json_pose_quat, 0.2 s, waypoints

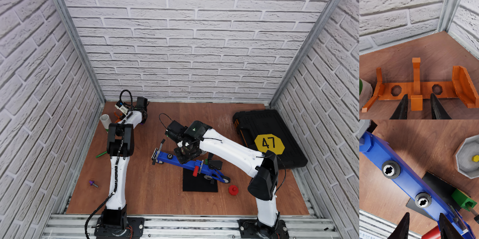R 252 29 163, 16 7 -98, 47 -88 2, 39. L 583 411 41, 35 80 -49, 92 -40 1, 29. Camera -115 66 891, 63 -1 -78, 1 -100 2
{"right": {"position": [0.252, 0.029, 0.163], "rotation": [0.011, -0.966, -0.243, -0.088], "gripper": 0.039}, "left": {"position": [0.583, 0.411, 0.041], "rotation": [0.273, -0.720, -0.476, -0.425], "gripper": 0.029}}

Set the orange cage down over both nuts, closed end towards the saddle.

{"left": {"position": [0.582, 0.413, 0.029], "rotation": [0.275, -0.725, -0.475, -0.417], "gripper": 0.028}}
